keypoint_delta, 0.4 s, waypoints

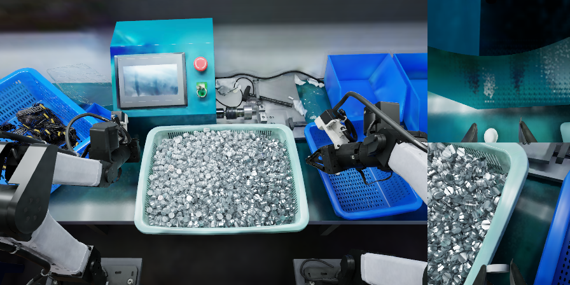R 245 624 349, -50 79 37, 84 34 42, 20. L -273 709 462, 4 65 76, 100 -4 -2, 37. Camera 779, -2 84 55, 100 2 0

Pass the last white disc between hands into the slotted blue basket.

R590535523572546488571526477 L498519493493512493484507490
